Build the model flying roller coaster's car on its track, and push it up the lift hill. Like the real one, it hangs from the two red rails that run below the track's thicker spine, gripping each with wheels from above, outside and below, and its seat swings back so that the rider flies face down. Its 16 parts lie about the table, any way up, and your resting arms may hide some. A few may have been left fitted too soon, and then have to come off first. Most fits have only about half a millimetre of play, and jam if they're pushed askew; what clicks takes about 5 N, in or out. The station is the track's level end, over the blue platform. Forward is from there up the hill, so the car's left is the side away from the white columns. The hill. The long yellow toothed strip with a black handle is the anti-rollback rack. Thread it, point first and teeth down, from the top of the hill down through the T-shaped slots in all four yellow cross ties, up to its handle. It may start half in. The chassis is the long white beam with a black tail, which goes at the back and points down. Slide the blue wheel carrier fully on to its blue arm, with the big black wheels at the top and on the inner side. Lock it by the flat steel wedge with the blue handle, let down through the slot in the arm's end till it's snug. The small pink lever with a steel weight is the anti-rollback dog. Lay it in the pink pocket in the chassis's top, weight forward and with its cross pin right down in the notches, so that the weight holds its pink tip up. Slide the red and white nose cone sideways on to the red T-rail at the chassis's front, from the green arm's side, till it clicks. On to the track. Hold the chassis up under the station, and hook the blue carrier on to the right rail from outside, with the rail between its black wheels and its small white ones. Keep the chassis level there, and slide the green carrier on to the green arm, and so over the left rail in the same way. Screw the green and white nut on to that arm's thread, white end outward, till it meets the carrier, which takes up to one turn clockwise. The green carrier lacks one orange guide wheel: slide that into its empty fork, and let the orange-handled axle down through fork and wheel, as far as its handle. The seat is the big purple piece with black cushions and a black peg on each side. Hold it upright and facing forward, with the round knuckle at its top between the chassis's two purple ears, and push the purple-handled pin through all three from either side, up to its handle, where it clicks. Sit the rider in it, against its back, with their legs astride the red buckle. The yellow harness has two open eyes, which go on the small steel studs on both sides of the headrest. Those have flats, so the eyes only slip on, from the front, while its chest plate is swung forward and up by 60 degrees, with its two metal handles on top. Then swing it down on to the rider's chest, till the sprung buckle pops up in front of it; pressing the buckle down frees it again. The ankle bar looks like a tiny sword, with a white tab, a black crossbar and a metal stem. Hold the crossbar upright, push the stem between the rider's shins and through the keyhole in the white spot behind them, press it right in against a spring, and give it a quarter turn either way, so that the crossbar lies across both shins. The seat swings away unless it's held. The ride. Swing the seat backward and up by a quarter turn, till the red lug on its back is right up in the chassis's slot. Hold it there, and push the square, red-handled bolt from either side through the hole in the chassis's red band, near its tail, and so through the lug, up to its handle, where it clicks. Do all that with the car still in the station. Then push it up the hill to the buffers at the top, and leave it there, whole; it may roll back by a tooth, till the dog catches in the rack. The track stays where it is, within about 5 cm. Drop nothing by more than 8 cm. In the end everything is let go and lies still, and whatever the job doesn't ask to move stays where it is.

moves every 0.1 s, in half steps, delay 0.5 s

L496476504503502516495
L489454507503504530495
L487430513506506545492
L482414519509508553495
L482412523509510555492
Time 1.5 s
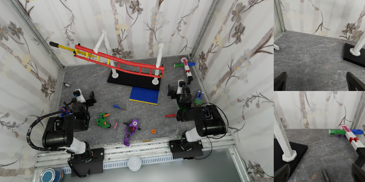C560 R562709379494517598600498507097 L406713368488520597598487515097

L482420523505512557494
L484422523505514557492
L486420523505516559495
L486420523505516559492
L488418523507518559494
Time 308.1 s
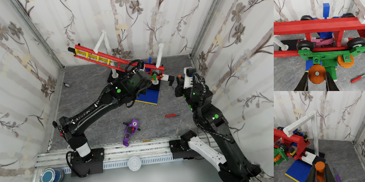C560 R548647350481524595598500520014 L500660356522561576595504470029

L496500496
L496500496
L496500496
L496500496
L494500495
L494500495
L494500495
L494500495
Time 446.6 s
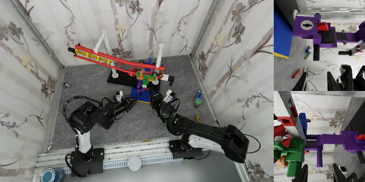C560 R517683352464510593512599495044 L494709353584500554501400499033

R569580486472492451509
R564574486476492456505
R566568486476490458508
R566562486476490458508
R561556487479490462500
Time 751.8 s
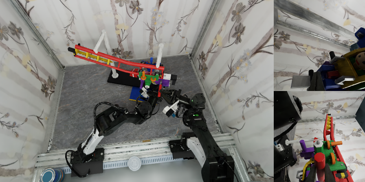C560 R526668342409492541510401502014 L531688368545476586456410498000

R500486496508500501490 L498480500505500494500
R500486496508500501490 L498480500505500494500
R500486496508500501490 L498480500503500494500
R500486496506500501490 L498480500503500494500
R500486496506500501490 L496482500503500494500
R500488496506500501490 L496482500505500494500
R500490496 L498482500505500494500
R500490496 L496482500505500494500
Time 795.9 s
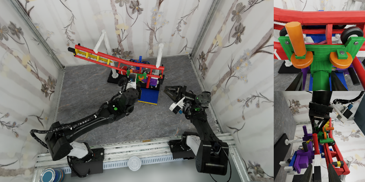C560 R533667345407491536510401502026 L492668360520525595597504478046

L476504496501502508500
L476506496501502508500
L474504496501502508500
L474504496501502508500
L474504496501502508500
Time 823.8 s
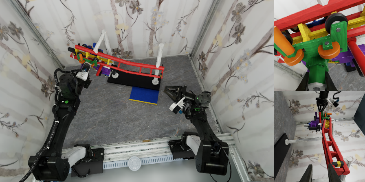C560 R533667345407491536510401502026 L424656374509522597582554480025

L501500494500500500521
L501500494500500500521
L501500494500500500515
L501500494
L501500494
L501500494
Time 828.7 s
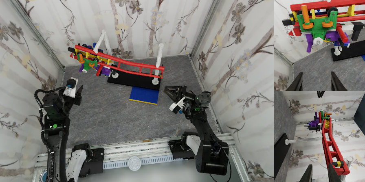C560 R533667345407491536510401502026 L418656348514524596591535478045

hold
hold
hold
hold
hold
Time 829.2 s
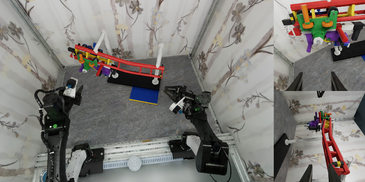C560 R533667345407491536510401502026 L418656348514524596591535478045

hold
hold
hold
hold
hold
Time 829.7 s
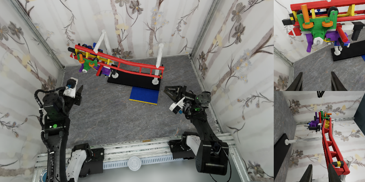C560 R533667345407491536510401502026 L418656348514524596591535478045

hold
hold
hold
hold
hold
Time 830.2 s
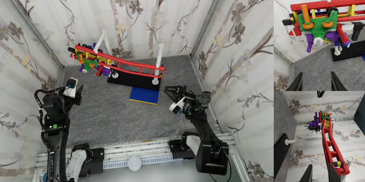C560 R533667345407491536510401502026 L418656348514524596591535478045

done
